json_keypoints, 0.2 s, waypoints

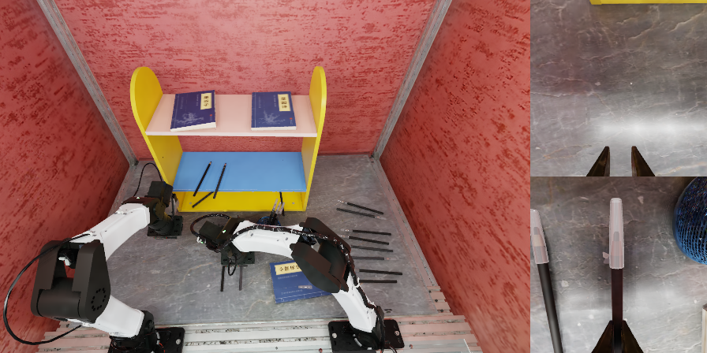R 227 49 39, 21 -5 -98, -2 -100 4, 7. L 310 281 79, 24 0 -97, -1 -100 0, 19. Camera -125 -22 855, 66 -2 -75, -3 -100 0
{"right": {"points": [201.8, 54.7, 156.2, 227.5, 62.6, 38.5, 227.0, 35.5, 39.7]}, "left": {"points": [281.8, 280.4, 195.9, 310.0, 261.4, 79.2, 310.3, 300.0, 79.3]}}

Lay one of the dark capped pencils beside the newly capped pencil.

{"right": {"points": [202.8, 56.5, 159.8, 226.4, 64.7, 42.0, 226.4, 44.7, 42.3]}, "left": {"points": [281.8, 280.4, 195.9, 310.0, 261.0, 79.2, 310.2, 300.3, 79.3]}}
